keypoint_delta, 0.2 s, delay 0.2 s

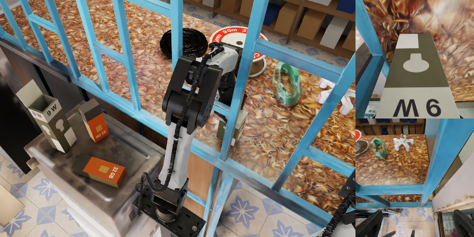R 399 503 235, 49 55 68, 81 0 -58, 94. L 185 710 581, 29 94 -16, 57 -3 82, 53. Camera 828, 0 78 63, 100 0 0

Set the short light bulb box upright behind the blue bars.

R500500500 L501504499498499493504498502
